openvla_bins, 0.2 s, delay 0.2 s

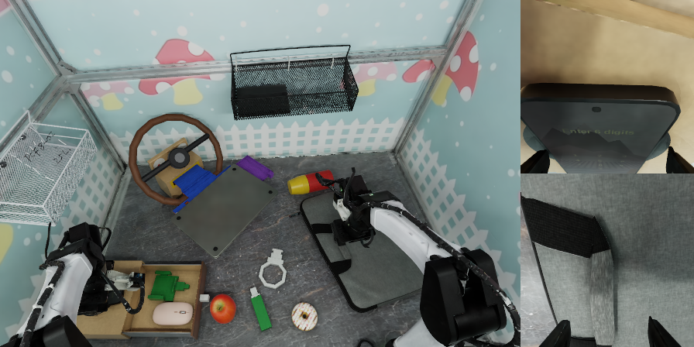R 258 192 836, -1 50 86, 98 -19 12, 54. L -440 327 749, -32 66 68, 20 75 -63, 85. Camera 861, -3 -64 -77

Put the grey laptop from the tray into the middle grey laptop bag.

128 128 128 128 128 128 149 145 99 120 175 126 154 238
